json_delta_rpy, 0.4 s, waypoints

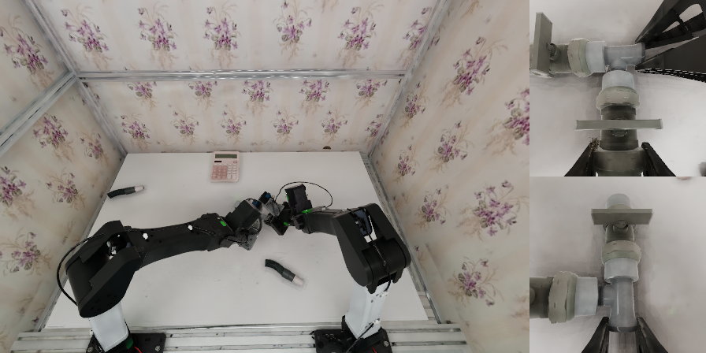R 380 -87 26, 36 60 -71, 85 -53 -2, 25. L 315 -14 48, 45 -22 -87, -52 -86 -5, 40. Camera -57 -60 791, 64 -2 -77, -2 -100 1

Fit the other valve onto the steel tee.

{"right": {"position": {"x": -0.5, "y": 0.5, "z": 0.1}, "rotation": {"roll": 0.1, "pitch": 0.0, "yaw": -0.2}, "grip": 0.00}, "left": {"position": {"x": 4.3, "y": -1.2, "z": -10.2}, "rotation": {"roll": -3.5, "pitch": -4.6, "yaw": -0.6}, "grip": 0.00}}
